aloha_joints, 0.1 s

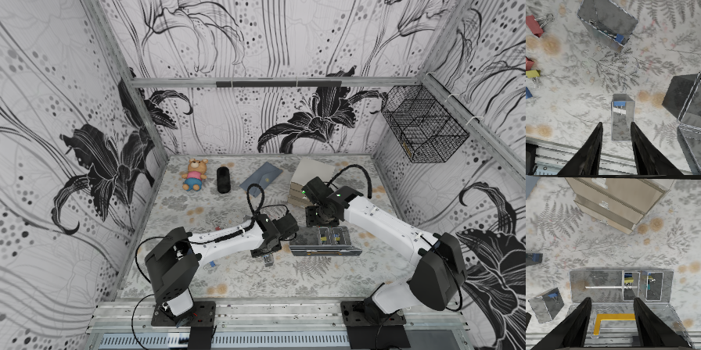R joints 35 87 70 -59 10 36, 273 -147 151, 31 0 -95, -2 -100 0, 56. L joints -59 97 70 -56 -13 -74, 199 50 95, 26 5 -96, 27 -96 2, 36. Camera -123 51 882, 64 0 -76, -1 -100 0
[-1.023, 1.690, 1.214, -0.980, -0.222, -1.298, 0.39, 0.613, 1.518, 1.227, -1.034, 0.175, 0.620, 0.61]

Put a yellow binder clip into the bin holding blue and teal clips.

[-0.887, 1.442, 0.979, -0.982, -0.218, -1.418, 0.39, 0.613, 1.518, 1.227, -1.034, 0.175, 0.620, 0.60]
